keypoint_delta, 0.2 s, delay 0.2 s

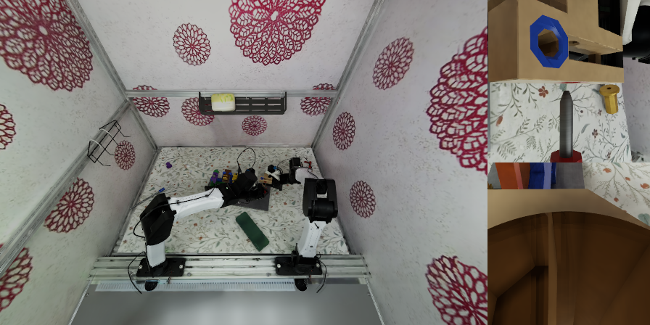R 121 784 511, -85 49 17, 20 0 98, 20. L 104 717 405, 73 60 34, 67 -72 -17, 14. Camera 887, 0 77 64, 100 0 0

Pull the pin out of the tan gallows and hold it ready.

R500500500504500521496500481 L497494490494500509500494507
